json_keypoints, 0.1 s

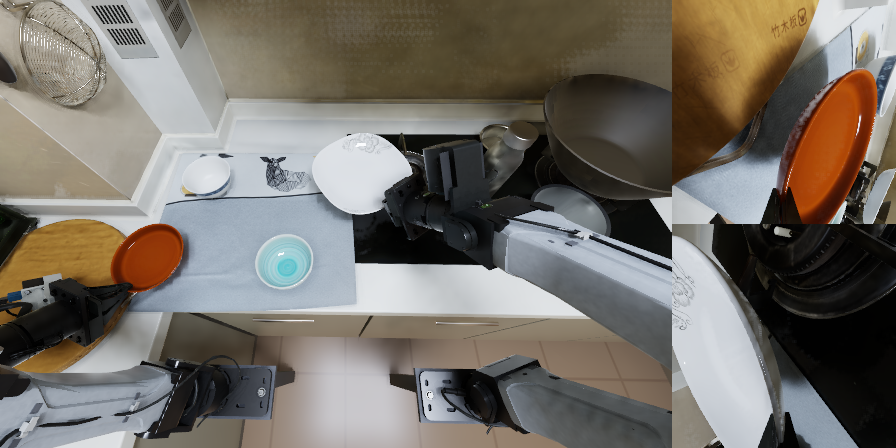R 332 -85 104, 58 39 -71, -58 -42 -70, 3. L 163 415 63, 68 -26 -68, 65 -22 73, 3. Camera 39 10 554, 48 2 -88, 1 -100 -1
{"right": {"points": [262.1, -132.1, 189.5, 338.5, -80.2, 112.0, 325.2, -90.0, 95.7]}, "left": {"points": [81.2, 445.7, 144.5, 170.9, 412.3, 71.2, 155.9, 417.3, 54.2]}}

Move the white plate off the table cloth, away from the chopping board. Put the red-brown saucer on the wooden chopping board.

{"right": {"points": [230.3, -164.6, 181.6, 302.5, -112.5, 100.5, 290.6, -121.1, 86.9]}, "left": {"points": [71.4, 471.4, 146.2, 162.2, 445.0, 71.7, 149.1, 448.7, 57.0]}}
